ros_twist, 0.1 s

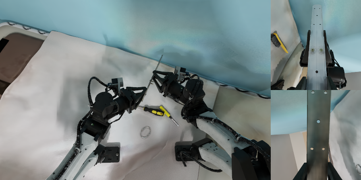R 316 -36 214, 68 72 -13, -22 3 -98, 31. L 231 20 237, 52 -83 -18, 23 -6 97, 31. Camera -7 53 867, 36 0 -93, -2 -100 -1

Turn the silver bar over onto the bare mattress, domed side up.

right_twist: {linear: {x: -0.001, y: 0.000, z: -0.031}, angular: {x: 0.00, y: 0.16, z: -0.01}}
right_gripper: {position: 0.000}
left_twist: {linear: {x: -0.006, y: -0.007, z: 0.032}, angular: {x: -0.05, y: -0.14, z: -0.05}}
left_gripper: {position: 0.057}
